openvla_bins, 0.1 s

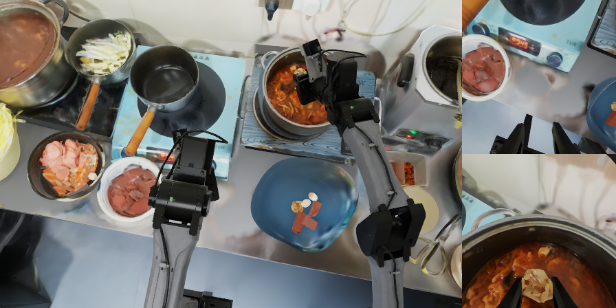R 186 -205 968, -33 -49 81, 91 -39 13, 32. L -84 63 789, -9 -3 100, 98 -20 8, 31. Camera 1018, 0 -32 -95

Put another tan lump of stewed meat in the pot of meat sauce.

128 128 131 128 128 128 82 128 128 128 128 128 128 86
